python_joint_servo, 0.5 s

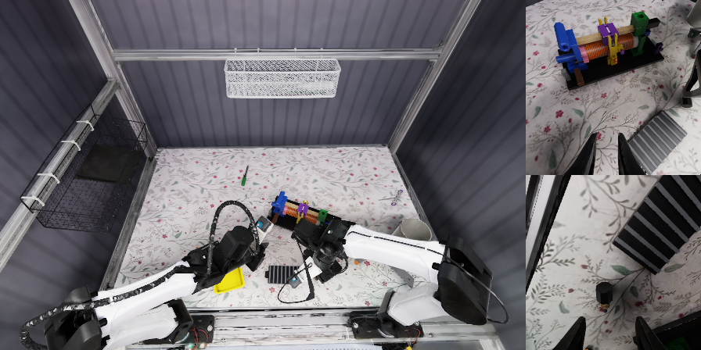R joints 53 83 53 -58 2 -69, 146 -114 68, 3 1 -100, 85 52 3, 49. L joints -54 60 32 -10 -6 -5, 207 55 134, 55 -56 -61, -72 -70 -1, 21. Camera -123 62 872, 63 -1 -78, -2 -100 0
right.servo_j([0.922, 1.450, 0.923, -1.013, 0.031, -1.200])
right.gripper.move(0.049)
left.servo_j([-0.936, 1.039, 0.555, -0.170, -0.110, -0.081])
left.gripper.move(0.021)

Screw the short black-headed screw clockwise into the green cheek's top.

right.servo_j([0.919, 1.441, 0.907, -1.023, 0.015, -1.203])
